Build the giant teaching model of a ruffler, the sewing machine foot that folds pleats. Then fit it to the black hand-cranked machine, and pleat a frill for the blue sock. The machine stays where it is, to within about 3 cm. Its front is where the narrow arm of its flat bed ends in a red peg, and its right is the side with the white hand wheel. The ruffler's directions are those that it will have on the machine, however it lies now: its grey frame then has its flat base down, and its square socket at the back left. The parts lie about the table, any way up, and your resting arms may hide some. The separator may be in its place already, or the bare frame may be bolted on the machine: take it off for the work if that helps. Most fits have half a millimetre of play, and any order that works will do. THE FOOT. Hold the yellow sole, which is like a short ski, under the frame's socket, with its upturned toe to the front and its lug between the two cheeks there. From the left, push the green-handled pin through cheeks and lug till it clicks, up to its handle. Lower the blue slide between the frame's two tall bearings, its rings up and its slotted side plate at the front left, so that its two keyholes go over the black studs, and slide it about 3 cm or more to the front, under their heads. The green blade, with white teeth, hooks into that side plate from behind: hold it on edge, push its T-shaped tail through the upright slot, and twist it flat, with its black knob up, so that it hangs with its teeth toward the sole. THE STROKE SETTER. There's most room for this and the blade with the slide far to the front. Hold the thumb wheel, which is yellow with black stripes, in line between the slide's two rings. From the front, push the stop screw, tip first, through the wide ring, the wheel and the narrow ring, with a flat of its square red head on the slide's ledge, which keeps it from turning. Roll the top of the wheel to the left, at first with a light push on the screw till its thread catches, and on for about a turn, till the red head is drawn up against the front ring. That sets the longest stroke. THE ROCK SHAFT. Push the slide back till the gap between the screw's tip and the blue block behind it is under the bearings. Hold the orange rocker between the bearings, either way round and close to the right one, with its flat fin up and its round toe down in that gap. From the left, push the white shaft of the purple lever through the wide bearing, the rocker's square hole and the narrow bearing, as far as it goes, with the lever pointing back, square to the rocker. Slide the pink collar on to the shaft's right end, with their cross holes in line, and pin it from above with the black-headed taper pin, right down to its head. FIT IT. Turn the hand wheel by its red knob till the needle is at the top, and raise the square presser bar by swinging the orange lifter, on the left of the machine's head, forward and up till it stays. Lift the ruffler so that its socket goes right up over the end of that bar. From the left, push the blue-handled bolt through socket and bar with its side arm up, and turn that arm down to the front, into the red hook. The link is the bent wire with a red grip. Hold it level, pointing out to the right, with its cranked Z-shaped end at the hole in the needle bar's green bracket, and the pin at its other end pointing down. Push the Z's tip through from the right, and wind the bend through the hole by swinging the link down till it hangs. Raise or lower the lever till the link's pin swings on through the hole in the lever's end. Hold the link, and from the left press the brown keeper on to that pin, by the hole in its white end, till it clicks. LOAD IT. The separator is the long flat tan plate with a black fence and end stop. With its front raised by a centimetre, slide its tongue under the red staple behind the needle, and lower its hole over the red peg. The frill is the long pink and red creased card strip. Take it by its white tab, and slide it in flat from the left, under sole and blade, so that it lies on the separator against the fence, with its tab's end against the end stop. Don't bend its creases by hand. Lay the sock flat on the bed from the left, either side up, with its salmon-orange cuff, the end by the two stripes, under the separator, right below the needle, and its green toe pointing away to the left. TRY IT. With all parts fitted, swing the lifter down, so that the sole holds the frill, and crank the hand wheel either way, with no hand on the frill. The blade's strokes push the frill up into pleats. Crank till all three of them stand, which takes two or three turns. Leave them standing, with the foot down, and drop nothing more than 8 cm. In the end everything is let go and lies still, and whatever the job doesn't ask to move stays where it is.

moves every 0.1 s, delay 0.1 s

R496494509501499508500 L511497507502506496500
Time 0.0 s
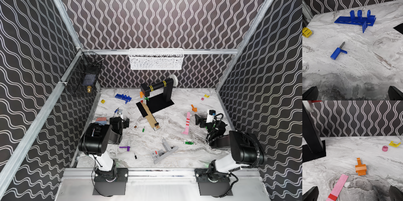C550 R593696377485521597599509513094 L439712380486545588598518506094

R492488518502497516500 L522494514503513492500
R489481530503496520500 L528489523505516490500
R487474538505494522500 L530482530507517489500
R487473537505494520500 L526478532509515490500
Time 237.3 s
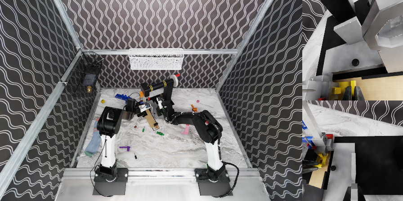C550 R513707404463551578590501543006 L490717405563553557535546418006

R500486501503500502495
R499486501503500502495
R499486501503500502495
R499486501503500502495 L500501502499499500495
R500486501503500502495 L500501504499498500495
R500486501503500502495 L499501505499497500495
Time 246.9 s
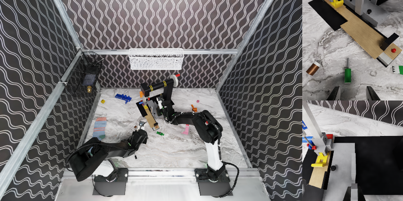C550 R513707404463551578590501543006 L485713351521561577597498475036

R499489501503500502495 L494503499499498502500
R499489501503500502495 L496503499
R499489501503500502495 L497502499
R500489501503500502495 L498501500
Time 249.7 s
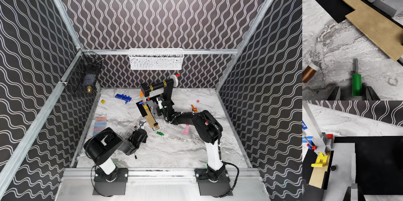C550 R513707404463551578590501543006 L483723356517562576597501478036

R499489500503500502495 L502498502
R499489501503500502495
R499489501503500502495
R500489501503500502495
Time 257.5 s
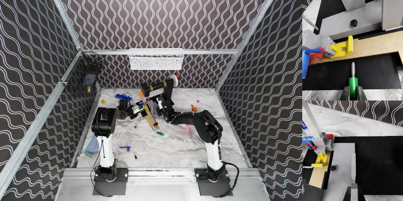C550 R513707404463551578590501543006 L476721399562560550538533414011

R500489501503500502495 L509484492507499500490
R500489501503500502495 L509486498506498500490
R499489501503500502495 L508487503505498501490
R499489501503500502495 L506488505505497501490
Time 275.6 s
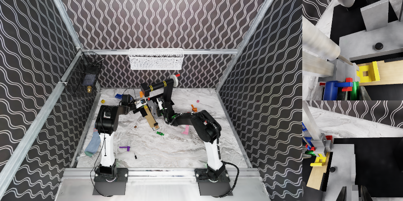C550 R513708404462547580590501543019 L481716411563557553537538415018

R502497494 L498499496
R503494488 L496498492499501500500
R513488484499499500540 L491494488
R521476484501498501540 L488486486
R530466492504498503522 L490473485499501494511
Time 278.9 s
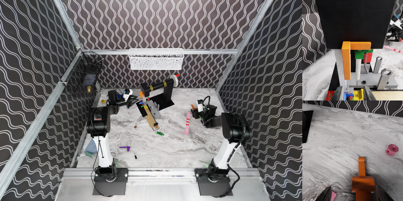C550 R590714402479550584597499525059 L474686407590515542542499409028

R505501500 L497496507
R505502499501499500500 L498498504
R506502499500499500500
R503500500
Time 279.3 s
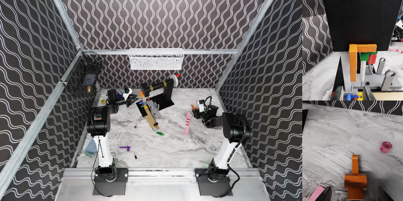C550 R593715402481551584597499523059 L473685409589514543543501410028

hold
hold
R498499500
R498499500
R498499500
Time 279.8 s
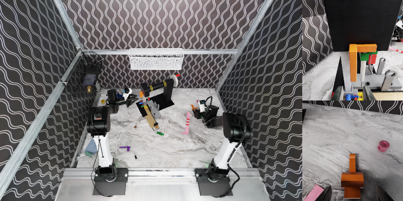C550 R594715402481551584597499523059 L473685409589513543543501410028

hold
hold
hold
hold
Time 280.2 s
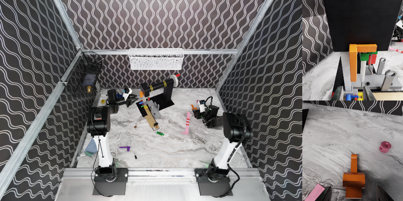C550 R593715402479550584597499525059 L473685409589513543543501410028

hold
hold
R499507506500501500484 L509501503
R497512510500502500484 L516502505499501500500
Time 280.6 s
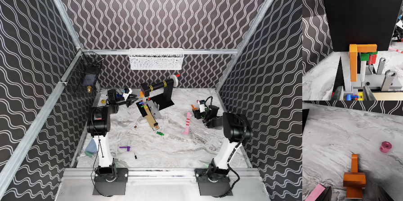C550 R593715402479550584597499525059 L473685409589513543543501410028

R497512511500502500490 L517502506
R498506512502502500500 L518502506
R498498513504502500500 L517502506
R498496513504502500500 L515501507
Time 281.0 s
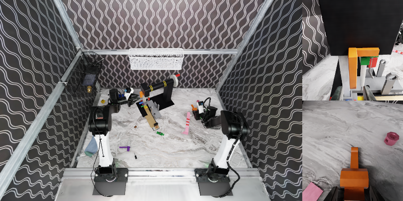C550 R593722403479553582597500525043 L476685410590513541541500409028

R498496511503503500500 L513501507
R498497509503503500500 L511501507
R498498510503502500500 L508501505
R498499511503502499500 L505500504
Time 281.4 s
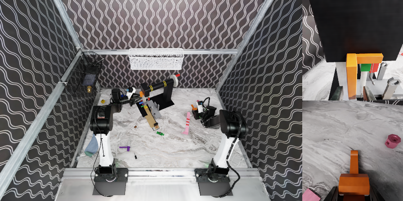C550 R593722404479552583597500524043 L479686412590513540541500409028

R499500511502502500500 L504500503
R498500508 L504500503
R498499505 L504500503
R498499503 L504500502
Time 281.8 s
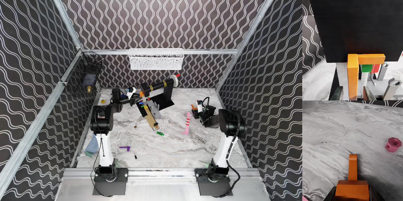C550 R593723407480551583597499524043 L480686412590514541541500409028

R498499503 L504500502
R498499503 L503500501
R498499503
R499499503
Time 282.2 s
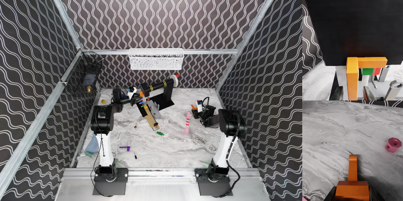C550 R593723407480551584597499524043 L481686412590514542542500409028

R500499502
hold
hold
hold
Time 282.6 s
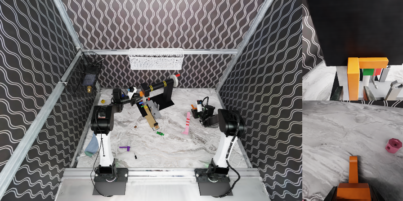C550 R592723407481551584597499523043 L481686413590514542543501410028

hold
R500499500501500499460 L500500499499500500472
R500499500501500499460 L500500499499500500472
R500500500501500499467 L500500499499500500489
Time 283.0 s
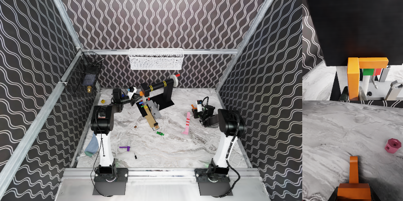C550 R592723407481551584598499522034 L481686413590514542543500410011

R499499500501499500467 L500500499499500500491
R499499500500499500467 L500500499500500500491
L500500499500500500491
hold
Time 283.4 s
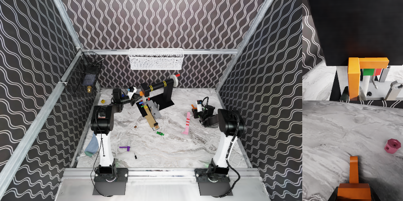C550 R593723407482551584598499522034 L481686413589514542543500410010

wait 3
R501498496497502500490 L500500497493500497491
R502496493494504501490 L501500495486500493491
R508484497497512500490 L503499493479501490491
R513471501500519500490 L504499491475500488491
R514470502503525500490 L504498491473500487491
R514473501504529500490 L504497490471500487491
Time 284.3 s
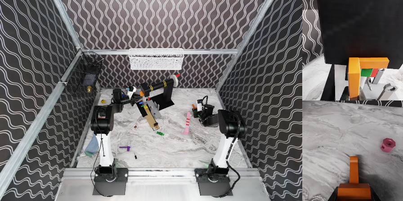C550 R593720407489552584599499514035 L481686411591513540542485411010

R513484497503532500490 L504496490470500486491
R513493493502533500490 L504495490469500486491
R515496491501534500490 L504494490469500486491
R517498490501535500490 L504493490469500486491
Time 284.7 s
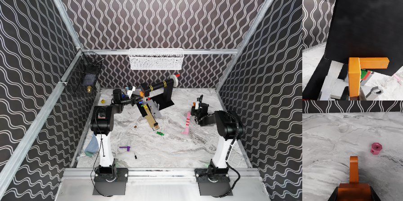C550 R592716409506551586600498494035 L482685409592512538539463416010

R517499490501535500490 L504492491469500486491
R516499491501534499490 L504492491469500486491
R516501491501534499490 L503491492470500486491
R516507488499534498490 L503490492470500487491
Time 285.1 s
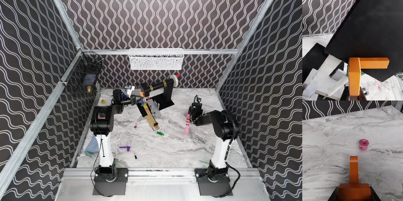C550 R592715407531549581593499465035 L484683407593510535532436430010

R516510486498534498490 L503490493470500487491
R515510484497534497490 L503489493471500487491
R515508482497533496490 L502488494470500487491
R515508480497533496490 L502488494470500487491
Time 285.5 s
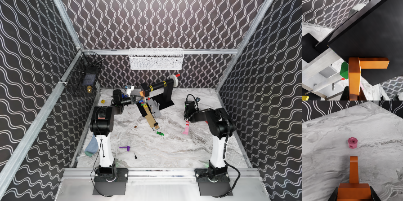C550 R592716408551550570581500441035 L484681405594507532524418448010

R516507477496533495490 L502487495470500487491
R516508475495533494490 L501487496470500487491
R516506472495533493490 L501486496470500487491
R515504469494532492490 L501486497471500487491
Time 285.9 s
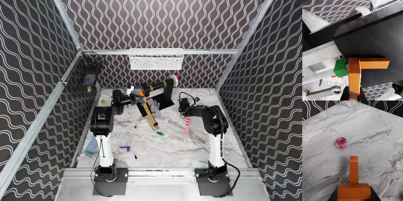C550 R592717408567551554562502422035 L485679404595504531513406470010

R513502475495524492490 L500487498475499489491
R511499481496516491490 L500489499479499491491
R510497486496509491490 L500491499484499493491
R509496492497506491490 L500492499487499494491
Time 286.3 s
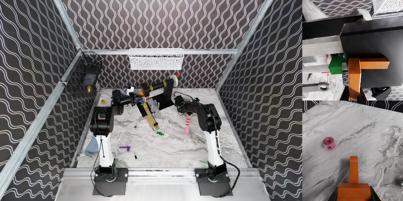C550 R592719407575552540545503411035 L485676403595501530504401489010

R507495496498504492490 L500493499489499495491
R506495497498503492490 L500494499491499496491
R506496496498503492490 L500495499493499497491
R507497494497502491490 L499492499488499494491
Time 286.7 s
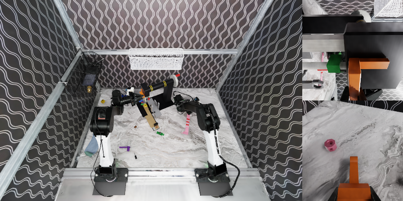C550 R592718408576552539543504410035 L485675403595500530499400501010

R508498492496502491490 L499490499483499492491
R508498490496502491490 L499491499485499493491
R508498490496502491490 L499494500490499495491
R509498490496502491490 L499496499494499497491
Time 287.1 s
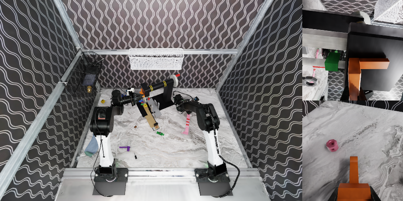C550 R591718409576552539543505410035 L485674403595498531494401513010

R509498490496502491490 L499497499497499498491
R508498491496502492490 L499497499
R506499493497502494490 L499498499
R504499495498501496490 L499498499
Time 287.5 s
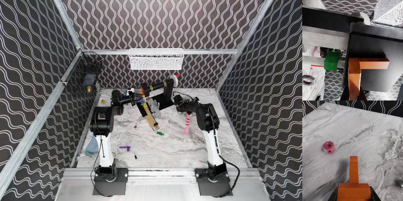C550 R593718407579549537542501409035 L485673403595498531492402516010

R502498498 L499498499
R500497500 L499498499
L499498499
L499498499
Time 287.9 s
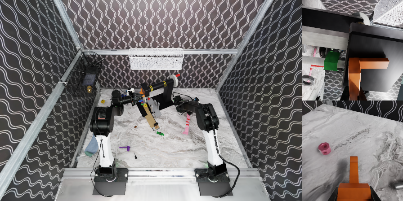C550 R594718406581547535541498409035 L485673403595497532492402516010

hold
L500498499
L500498499
hold
R500500503503500500490 L500498499500501500516
R500502505505500499490 L500498500499501500516
R500506505506500498490 L500498500500500500513
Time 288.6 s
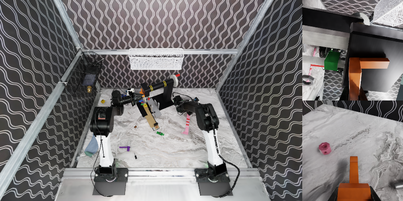C550 R594718406581547536541498409035 L485673403595497532492402517011

R500509503505500497490
R501513501503500497490
R501512500501500497490
R501513498
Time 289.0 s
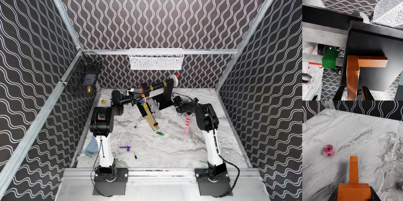C550 R593718408582544538541503409035 L485672403595497531491402519024

R501514497498500498490
R501515495497500498490
R501514495497500498490
R501511496498500498514
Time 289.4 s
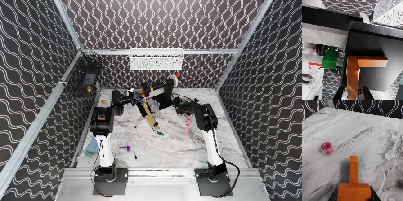C550 R593720407582543538541503409035 L485673403595497532491402517024

R502508497498500498514
R502508497498500498513
R502508497
R502508497
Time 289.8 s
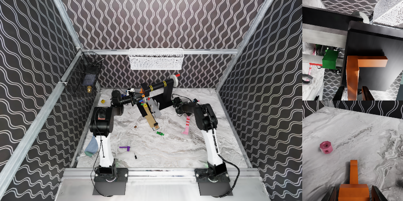C550 R593721407582543538541502409047 L485673403595497532492402517024

R501508497
R501506498
R500502499
hold
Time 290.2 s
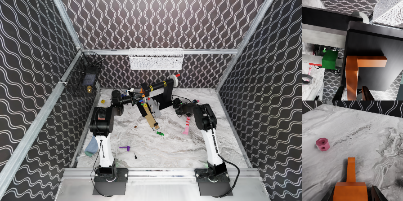C550 R594723406583542537541500409047 L485672403595497531492402517024

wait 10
L494501497501502500500
L488501493501503501500
L479505501506497503511
L470509510510491506511
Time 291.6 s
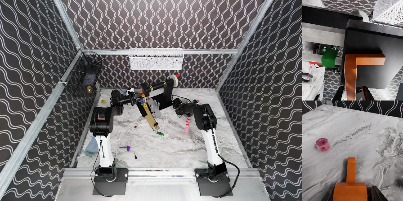C550 R594723406583542537541500409047 L484672402595497530492402516027

L470513519515486509506
L474516524516485511500
L478516529518484513500
L480517532518484515500
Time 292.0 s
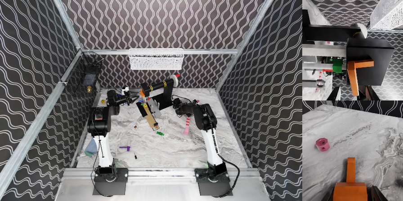C550 R594723406583542537541500409047 L476674407592500540499400502035

L478520533518484517500
L476524532516484518500
L475526531515485519500
L475526529515485520500
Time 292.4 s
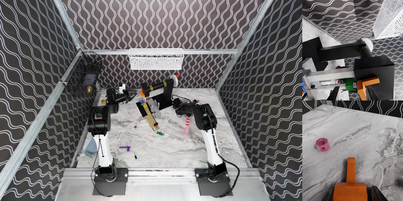C550 R594723406583542537541500409047 L470678416585504553514402485035

L475526528514486521500
L474526526514487523500
L473526525513488524500
L472526523513489525500
